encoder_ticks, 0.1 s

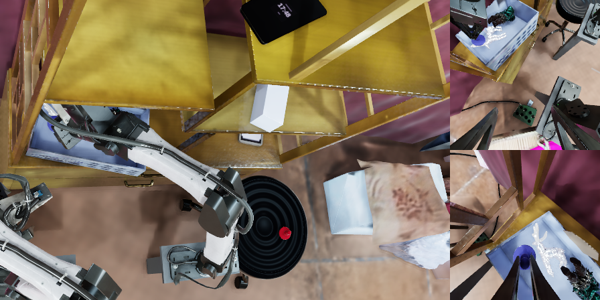R joints 48 119 98 -39 5 7, 354 159 117, 39 33 -86, 65 -76 0, 14. L joints 52 69 57 -95 33 119, 142 255 172, 27 -53 -81, -88 -47 1, 79. Camera 4 344 1217, 22 -47 -85, -11 -88 46
2594,3401,3161,1601,2101,2124,14,2635,2837,2696,966,2418,3400,79

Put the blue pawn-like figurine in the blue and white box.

2597,3420,3122,1654,2105,2126,7,2635,2837,2696,966,2418,3400,79
